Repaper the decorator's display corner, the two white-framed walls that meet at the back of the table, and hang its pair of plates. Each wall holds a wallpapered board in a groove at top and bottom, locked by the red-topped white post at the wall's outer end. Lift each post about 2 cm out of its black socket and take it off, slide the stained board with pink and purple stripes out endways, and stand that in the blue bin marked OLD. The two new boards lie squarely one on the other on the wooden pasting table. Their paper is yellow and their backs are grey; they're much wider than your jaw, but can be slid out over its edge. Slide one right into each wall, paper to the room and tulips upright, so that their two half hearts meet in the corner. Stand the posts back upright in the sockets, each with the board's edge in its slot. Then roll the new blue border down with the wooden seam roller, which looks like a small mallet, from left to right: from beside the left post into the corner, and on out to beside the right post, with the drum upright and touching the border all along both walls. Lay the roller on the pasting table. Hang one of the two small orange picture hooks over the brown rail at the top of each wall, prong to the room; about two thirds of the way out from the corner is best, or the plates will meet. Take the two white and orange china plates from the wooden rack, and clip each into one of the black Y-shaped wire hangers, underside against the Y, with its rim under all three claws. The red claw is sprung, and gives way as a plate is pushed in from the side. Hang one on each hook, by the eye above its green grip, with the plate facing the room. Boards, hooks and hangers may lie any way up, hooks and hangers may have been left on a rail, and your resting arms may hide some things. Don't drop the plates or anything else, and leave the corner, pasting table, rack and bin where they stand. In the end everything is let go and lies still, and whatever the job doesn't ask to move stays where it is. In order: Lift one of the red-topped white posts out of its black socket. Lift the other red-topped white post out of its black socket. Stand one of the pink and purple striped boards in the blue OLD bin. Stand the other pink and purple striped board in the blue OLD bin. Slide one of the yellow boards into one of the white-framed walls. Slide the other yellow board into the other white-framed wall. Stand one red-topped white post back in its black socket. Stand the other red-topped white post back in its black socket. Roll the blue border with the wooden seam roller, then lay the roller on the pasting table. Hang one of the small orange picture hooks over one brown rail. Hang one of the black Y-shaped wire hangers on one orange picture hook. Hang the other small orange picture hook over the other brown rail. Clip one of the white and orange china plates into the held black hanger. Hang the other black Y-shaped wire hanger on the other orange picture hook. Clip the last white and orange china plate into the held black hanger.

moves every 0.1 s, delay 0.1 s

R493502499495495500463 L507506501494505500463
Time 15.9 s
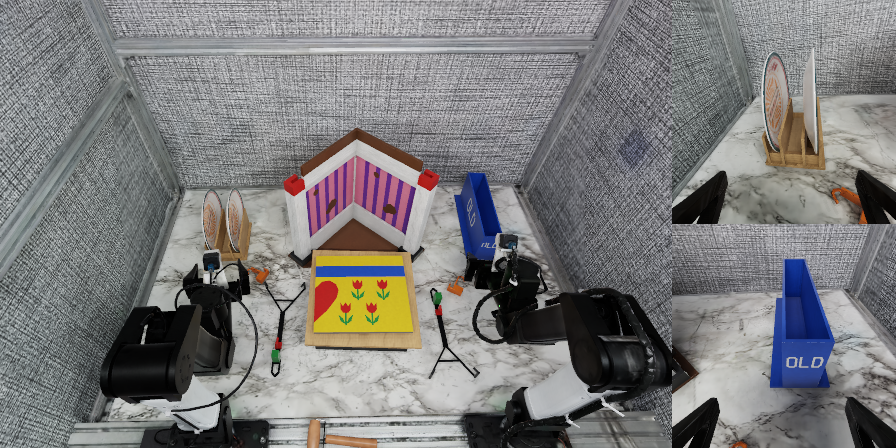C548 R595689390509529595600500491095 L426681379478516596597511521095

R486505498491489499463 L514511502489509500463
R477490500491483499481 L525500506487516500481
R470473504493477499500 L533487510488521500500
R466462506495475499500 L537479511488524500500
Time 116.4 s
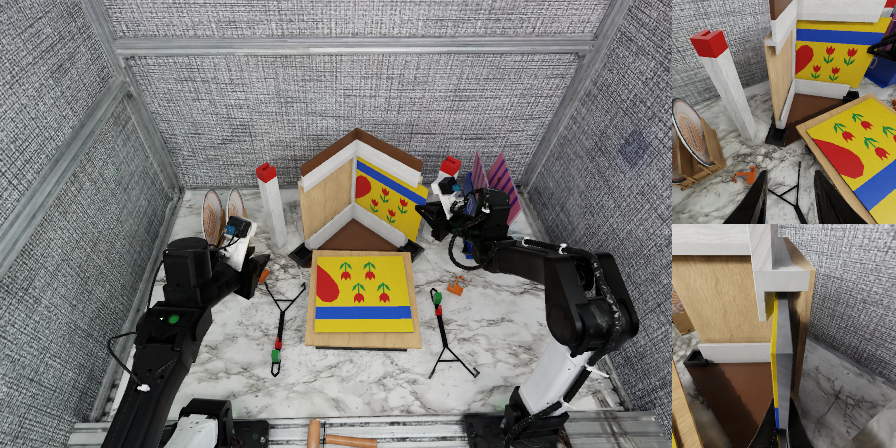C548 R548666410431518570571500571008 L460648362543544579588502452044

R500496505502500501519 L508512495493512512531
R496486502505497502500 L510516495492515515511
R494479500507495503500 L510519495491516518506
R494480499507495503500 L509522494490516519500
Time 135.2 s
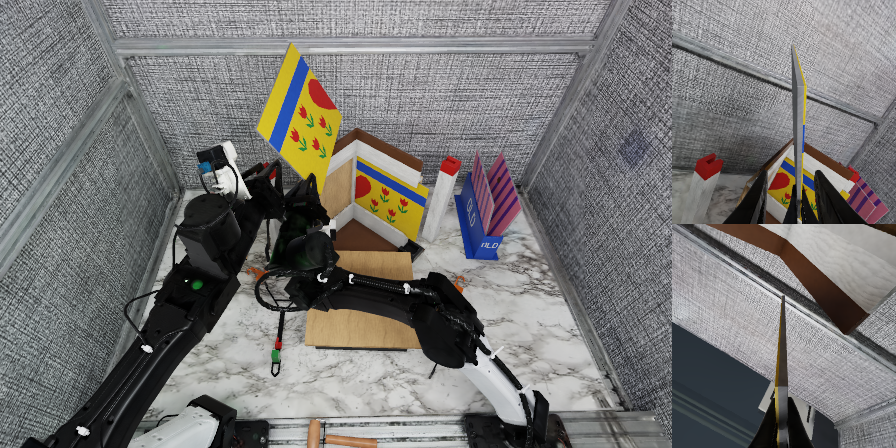C548 R488619389521480596414544528006 L469601376527492596587459473035

R487495499506494502495
R489493500507494502495
R490492500507495502495
R490492501507495502495
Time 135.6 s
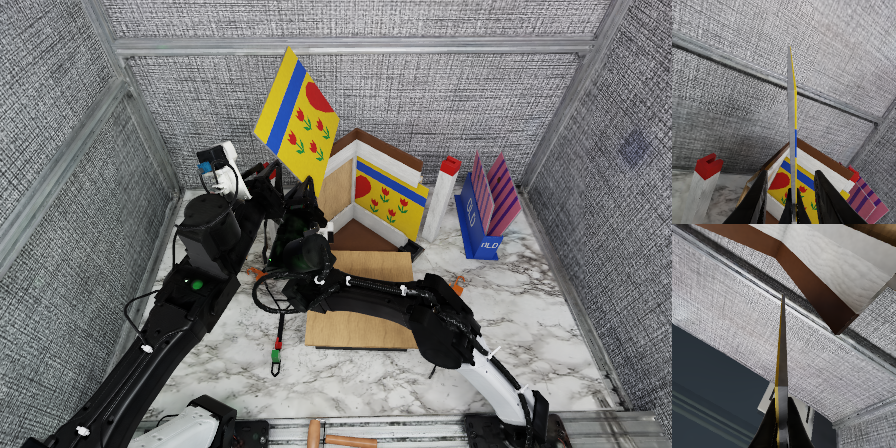C548 R486621389521481596414544527006 L469601376527492596587459473035

R490491501507495502495
R491490500507494502495
R492490500506494501495
R493490500506495500495
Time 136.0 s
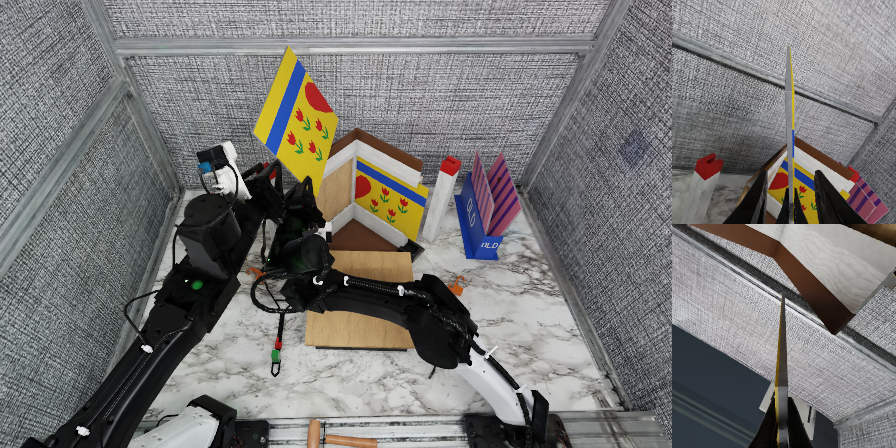C548 R486621389521480596414542527006 L469601376527492596587459473035

R494492500505496500495
R496494500504497500495
R497497500
hold
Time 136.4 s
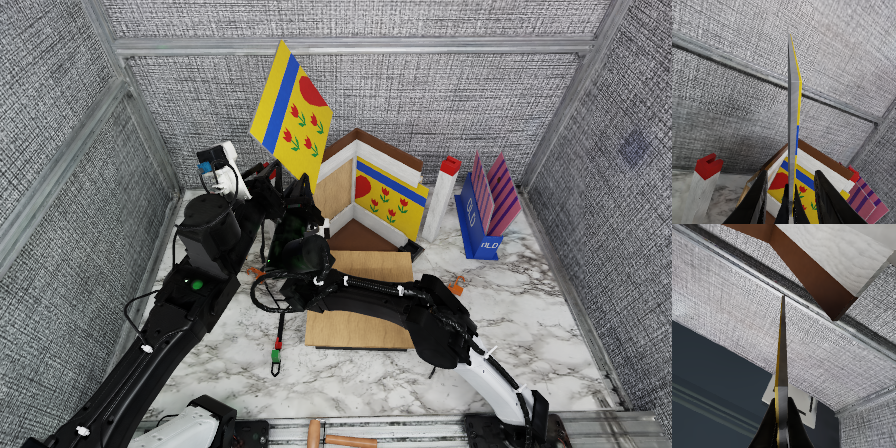C548 R484619389518476596412541526006 L469601376527492596587459473035

hold
hold
R501502501
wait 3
L501499502
L501498504501501500500
L503497509
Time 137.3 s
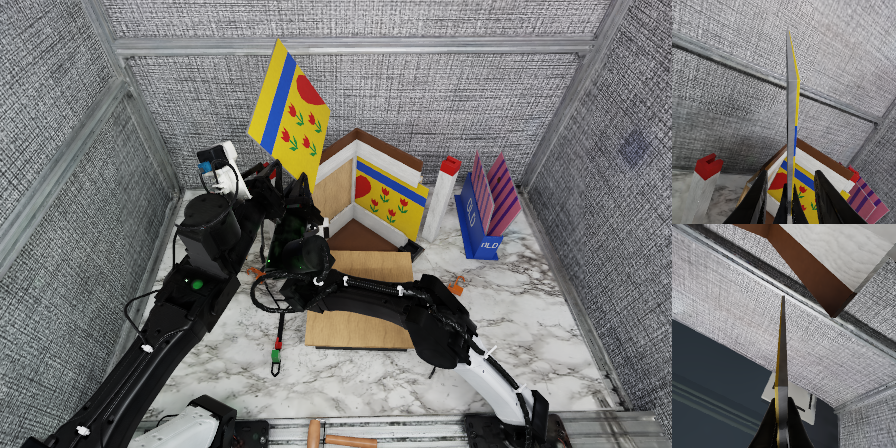C548 R484618389516475595412541526006 L469601377527493596587459473035

L504496512
L504494510
L503493508
L503492506
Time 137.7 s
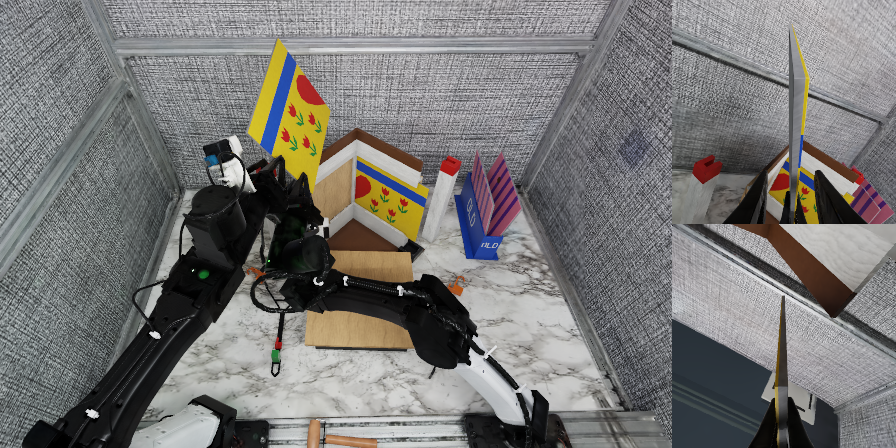C548 R484618389516475595412541526006 L470602381526494596588459474035

L503491507503501500500
L503493506
L503494506
L502494506
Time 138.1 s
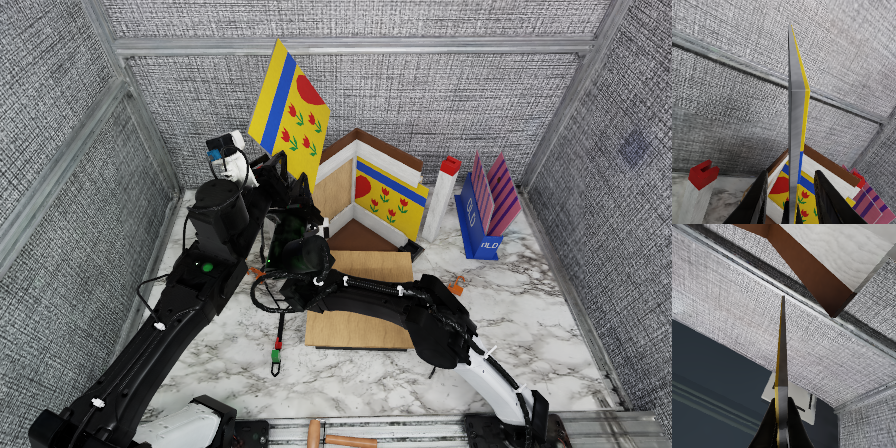C548 R484618389516475595412541526006 L470601383526494596588459474035

L502494505
L501494504
L502495502
L501494501
